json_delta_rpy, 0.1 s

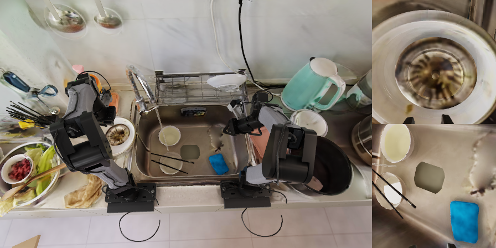R 242 -184 63, 19 51 -84, 26 -85 -45, 26. L 270 329 110, 2 0 -100, 0 -100 0, 25. Camera -140 8 848, 47 -1 -88, -3 -100 -1

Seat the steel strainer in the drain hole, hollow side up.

{"right": {"position": {"x": -0.4, "y": -0.3, "z": -0.4}}, "left": {"grip": 0.26}}
